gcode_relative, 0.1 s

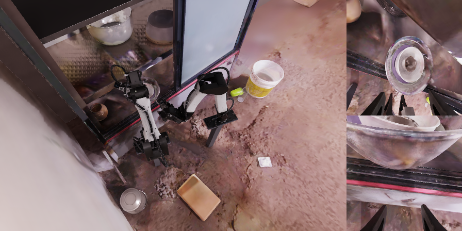R 188 108 469, 80 33 -50, 43 -90 9, 51. L 209 233 675, 65 4 -76, 62 -60 50, 63. Camera -445 258 1488, 48 -18 -86, -35 -94 0

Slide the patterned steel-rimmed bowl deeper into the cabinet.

T1 G91 G1 X0.3 Y0.0 Z-0.3 A0.0 B0.0 C0.0 S49.6
T2 G91 G1 X0.0 Y0.0 Z0.0 A0.0 B0.0 C0.0 S63.5
